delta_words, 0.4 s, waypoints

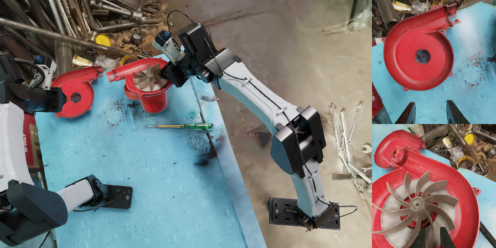R -98 733 345, -72 67 17, 51 34 79, 17. L -408 713 258, 1 94 35, 100 2 -7, 35. Camera 881, -4 97 24, 100 4 0

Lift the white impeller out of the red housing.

R left 2 down 8 tipnear 1 open 1 L right 4 up 40 away 12 tipaway 6 ccw 11 tipright 5 open 1
